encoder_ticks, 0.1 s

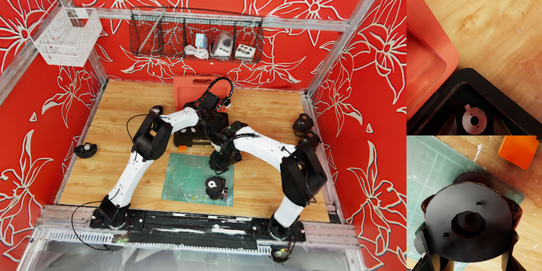R joints 44 99 71 -61 0 14, 226 -92 86, 2 1 -100, 49 -87 0, 59. L joints -36 142 111 -19 6 9, 495 -74 31, 45 -46 -76, -73 -69 -1, 36. Camera -153 -9 897, 54 1 -84, 6 -100 2
2546,3175,2859,1351,2049,2205,59,1634,3667,3313,1832,2120,2151,36

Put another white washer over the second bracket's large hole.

2543,3196,2874,1340,2033,2192,48,1636,3678,3304,1858,2126,2150,37
